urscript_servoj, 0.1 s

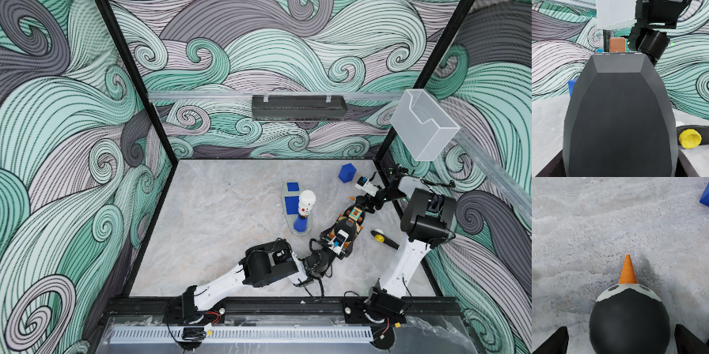R joints -22 122 89 -49 -28 -70, 428 -389 41, 30 40 -87, 77 -64 -3, 80. L joints -74 144 75 79 -33 6, 247 -240 95, 75 -64 14, -65 -76 -1, 78. Camera -138 68 869, 66 -1 -75, 0 -100 0
servoj([-0.3769, 2.1215, 1.5470, -0.8624, -0.4974, -1.2220]) # right
rq_move(46) # right
servoj([-1.2849, 2.5195, 1.3151, 1.3702, -0.5773, 0.1034]) # left
rq_move(52) # left

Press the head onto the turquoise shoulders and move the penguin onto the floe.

servoj([-0.3647, 2.1325, 1.5356, -0.8091, -0.4842, -1.2083]) # right
rq_move(47) # right
rq_move(160) # left
